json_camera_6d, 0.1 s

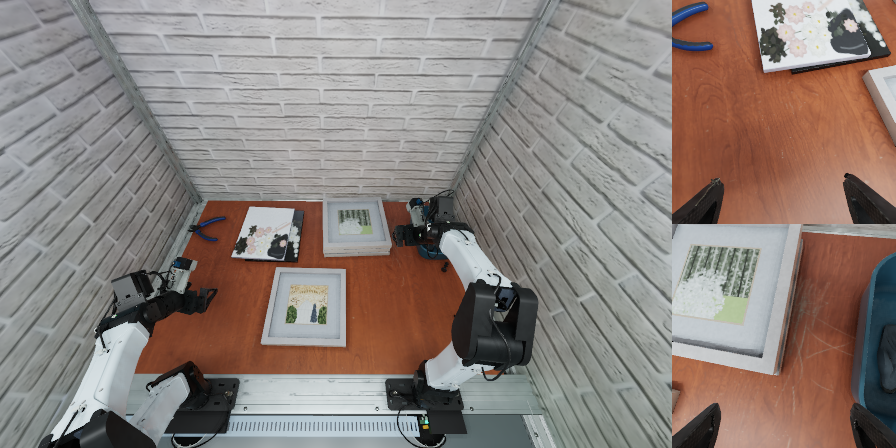R 241 37 807, -22 6 97, 97 -7 23, 91. L -409 196 713, 17 -8 98, 97 17 -15, 83. Camera 802, 1 -63 -78
{"right": {"position": [0.241, 0.037, 0.807], "rotation": [-0.086, -0.996, 0.038, 0.971, -0.075, 0.227], "gripper": 0.091}, "left": {"position": [-0.409, 0.196, 0.713], "rotation": [0.152, -0.983, -0.106, 0.974, 0.168, -0.152], "gripper": 0.083}}

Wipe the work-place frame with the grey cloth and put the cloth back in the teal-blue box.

{"right": {"position": [0.287, 0.058, 0.821], "rotation": [-0.055, -0.981, 0.185, 0.988, -0.027, 0.150], "gripper": 0.091}, "left": {"position": [-0.415, 0.193, 0.713], "rotation": [0.152, -0.982, -0.112, 0.978, 0.166, -0.126], "gripper": 0.082}}
